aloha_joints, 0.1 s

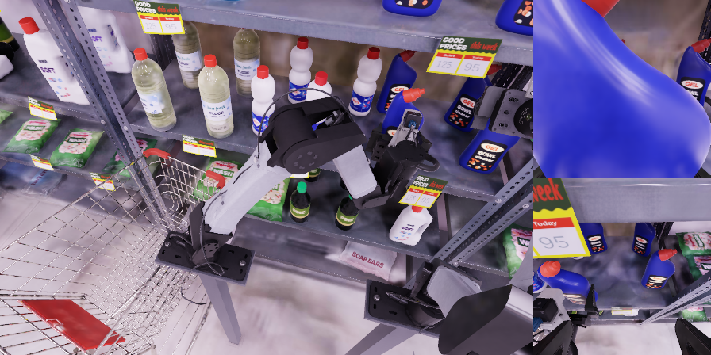R joints -18 51 64 -47 -15 -10, 274 -275 311, 84 -1 -54, -1 -100 0, 92. L joints -60 130 66 62 -56 -1, 385 -148 129, 100 -7 -1, -7 -100 -1, 87. Camera -249 22 672, 60 16 -79, 26 -97 0
[-1.041, 2.264, 1.158, 1.077, -0.969, -0.016, 0.94, -0.316, 0.889, 1.121, -0.824, -0.254, -0.168, 1.00]

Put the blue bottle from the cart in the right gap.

[-0.974, 2.345, 1.314, 1.061, -0.911, -0.001, 0.51, -0.316, 0.889, 1.122, -0.824, -0.254, -0.168, 1.00]
